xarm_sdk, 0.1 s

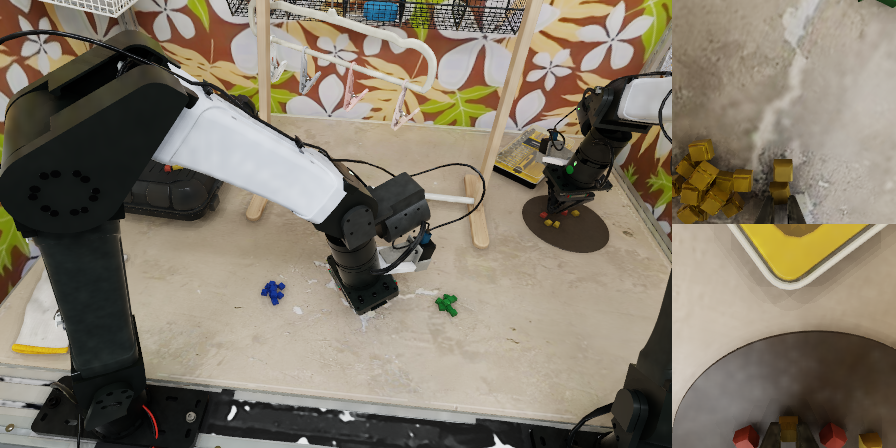R 453 -356 17, 12 3 -99, 25 -97 0, 10. L 193 4 15, 12 -21 -97, -87 -50 0, 9. Camera -162 38 539, 70 4 -71, 9 -100 3
right.set_servo_cartesian([453.2, -355.8, 17.4, -179.9, -7.0, 14.4])
right.set_gripper_position(91)
left.set_servo_cartesian([193.4, 3.7, 15.2, 179.9, -14.2, -60.1])
left.set_gripper_position(83)

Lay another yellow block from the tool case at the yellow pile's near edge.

right.set_servo_cartesian([454.3, -355.9, 21.5, -179.9, -7.1, 14.5])
right.set_gripper_position(23)
left.set_servo_cartesian([194.0, 2.8, 19.3, 179.9, -14.2, -60.1])
left.set_gripper_position(212)
